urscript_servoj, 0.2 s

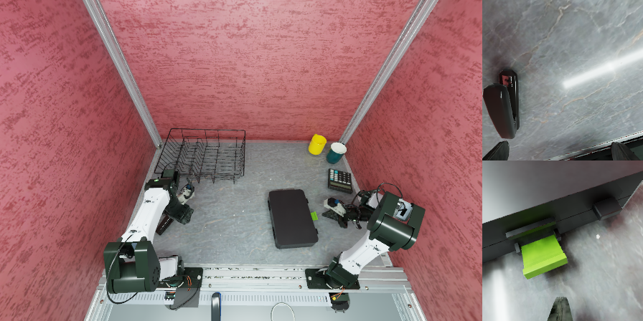R joints -35 103 52 -56 -46 -114, 252 -336 36, 24 70 -67, 95 -33 0, 0. L joints 3 75 57 -71 1 28, 207 313 114, 1 -1 -100, -42 -91 0, 80. Camera -113 58 898, 62 0 -78, 1 -100 1
servoj([-0.6180, 1.8024, 0.9053, -0.9738, -0.8050, -1.9924]) # right
rq_move(255) # right
servoj([0.0507, 1.3046, 0.9972, -1.2443, 0.0176, 0.4865]) # left
rq_move(50) # left

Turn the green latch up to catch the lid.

servoj([-0.6056, 1.8144, 0.8882, -0.9378, -0.8061, -1.9780]) # right
